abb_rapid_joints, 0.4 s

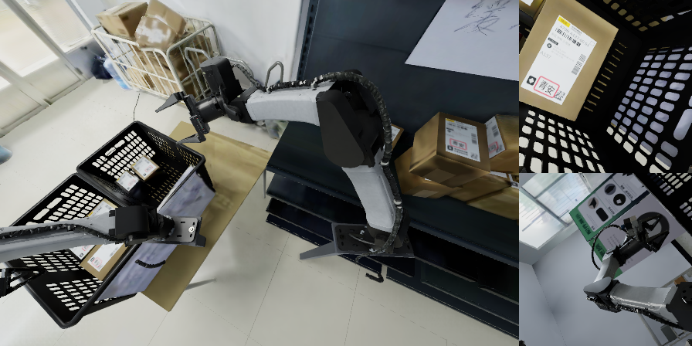R joints 55 133 107 9 -58 110, 231 262 222, -41 90 -15, -48 -35 -81, 88. L joints 116 144 117 -89 11 110, -136 661 17, 35 -30 -89, 8 -93 35, 93. Camera -84 -4 552, 48 5 -88, 5 -100 -3
T_ROB_R: MoveAbsJ [54.8,133.0,106.8,8.7,-58.5,110.2], vmax, fine, tool0;
T_ROB_R: g_MoveTo 88.2;
T_ROB_L: MoveAbsJ [115.6,143.6,117.0,-89.0,10.6,110.0], vmax, fine, tool0;
T_ROB_L: g_MoveTo 92.6;

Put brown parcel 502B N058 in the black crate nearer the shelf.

T_ROB_R: MoveAbsJ [53.3,129.3,102.6,5.2,-56.9,106.7], vmax, fine, tool0;
T_ROB_R: g_MoveTo 89.3;
T_ROB_L: MoveAbsJ [112.2,141.0,111.7,-89.3,9.1,107.7], vmax, fine, tool0;
T_ROB_L: g_MoveTo 92.4;
